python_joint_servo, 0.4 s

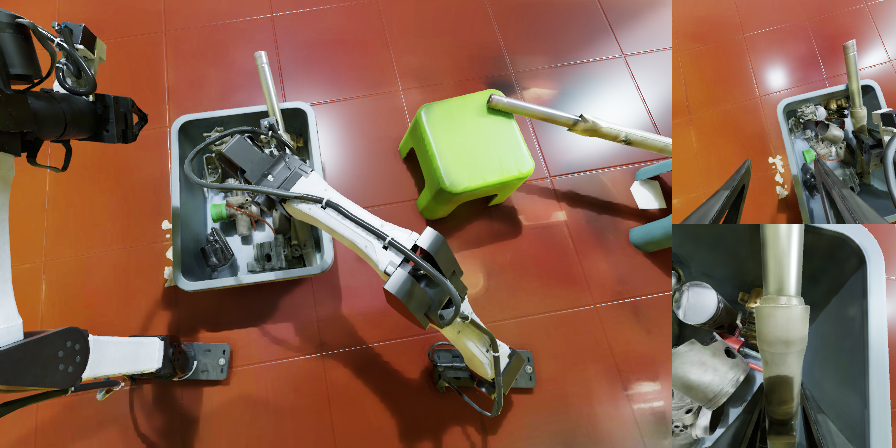R joints 53 139 127 -56 25 34, 386 95 95, 53 2 -84, 21 -97 11, 33. L joints 6 94 108 -72 6 9, 391 333 299, 53 -4 -85, -9 -100 -1, 63. Camera 90 -24 784, 26 2 -97, 2 -100 -2
right.servo_j([0.932, 2.428, 2.211, -0.986, 0.443, 0.602])
right.gripper.move(0.033)
left.servo_j([0.097, 1.644, 1.877, -1.254, 0.101, 0.163])
left.gripper.move(0.063)

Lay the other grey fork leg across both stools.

right.servo_j([0.855, 2.345, 2.235, -1.017, 0.214, 0.553])
right.gripper.move(0.000)
left.gripper.move(0.064)
